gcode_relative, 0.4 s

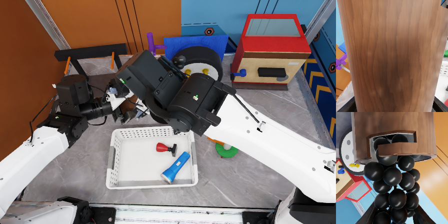R 335 19 353, 90 3 -43, 28 72 63, 49. L 337 124 225, 49 -81 -32, -86 -38 -35, 83. Camera -5 -11 720, 50 7 -86, 3 -100 -6

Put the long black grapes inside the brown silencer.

T1 G91 G1 X0.6 Y6.8 Z-8.3 A0.0 B0.0 C0.0 S5.6
T2 G91 G1 X0.0 Y0.0 Z0.0 A0.0 B0.0 C0.0 S42.6
